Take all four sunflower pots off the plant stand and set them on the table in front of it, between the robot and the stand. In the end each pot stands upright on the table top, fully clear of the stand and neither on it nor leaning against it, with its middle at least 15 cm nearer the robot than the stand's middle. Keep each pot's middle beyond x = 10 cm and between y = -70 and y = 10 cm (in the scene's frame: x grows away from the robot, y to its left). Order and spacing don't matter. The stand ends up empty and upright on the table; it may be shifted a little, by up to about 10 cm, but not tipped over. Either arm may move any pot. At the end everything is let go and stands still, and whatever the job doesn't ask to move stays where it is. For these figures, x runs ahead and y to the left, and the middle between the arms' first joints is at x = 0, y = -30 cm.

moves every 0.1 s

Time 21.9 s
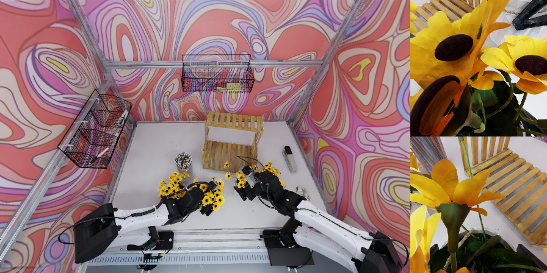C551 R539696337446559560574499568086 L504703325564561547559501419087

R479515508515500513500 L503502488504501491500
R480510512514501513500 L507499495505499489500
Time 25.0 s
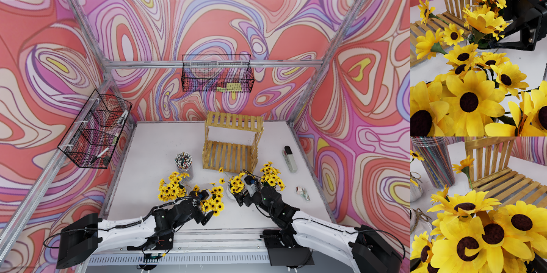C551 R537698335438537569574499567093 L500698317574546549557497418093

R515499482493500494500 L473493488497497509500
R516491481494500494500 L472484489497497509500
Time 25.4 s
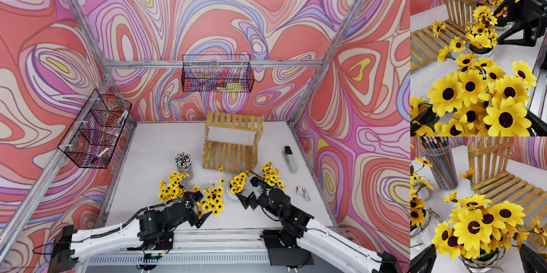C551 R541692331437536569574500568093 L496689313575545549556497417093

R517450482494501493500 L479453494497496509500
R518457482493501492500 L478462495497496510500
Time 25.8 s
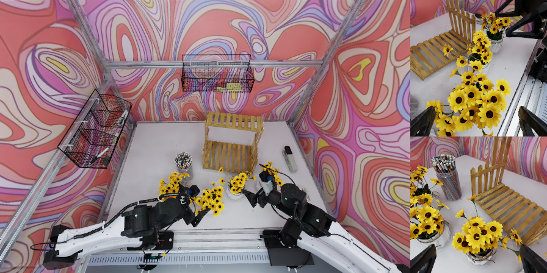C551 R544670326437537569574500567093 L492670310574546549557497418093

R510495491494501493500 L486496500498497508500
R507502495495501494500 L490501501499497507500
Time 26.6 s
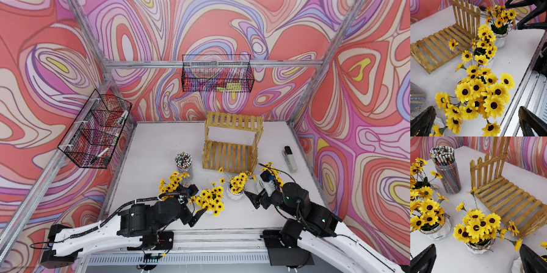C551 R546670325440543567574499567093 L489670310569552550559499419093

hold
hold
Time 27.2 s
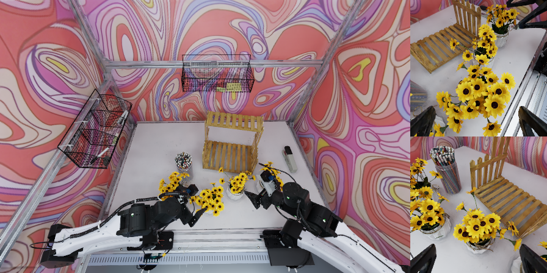C551 R546670324440543567574499567093 L489670310569552550559499419093

hold
hold
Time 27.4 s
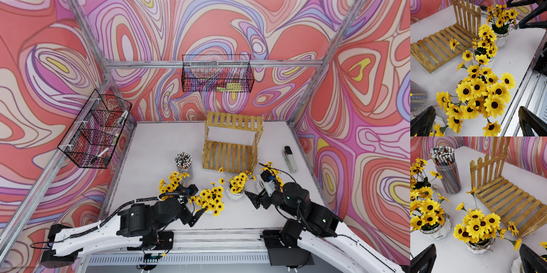C551 R546670324440543567574499567093 L489670310569552550559499419093

hold
hold
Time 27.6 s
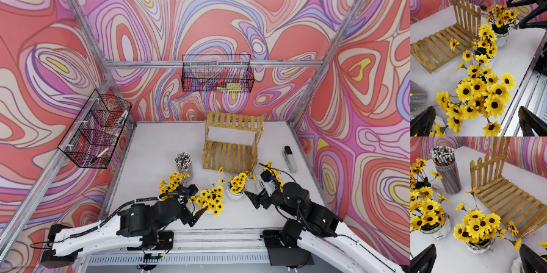C551 R546670324440543567574499567093 L489670310569552550559499419093

hold
hold
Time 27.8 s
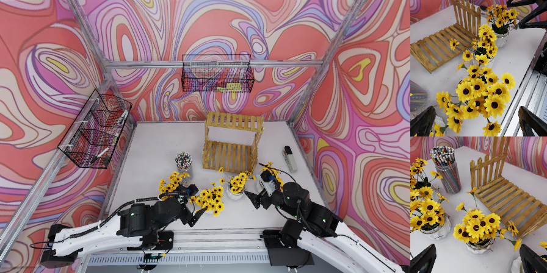C551 R546670324440543567574499567093 L489670310569552550559499419093

hold
hold
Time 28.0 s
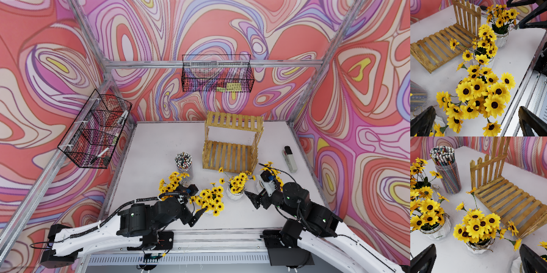C551 R546670324440543567574499567093 L489670310569552550559499419093

done
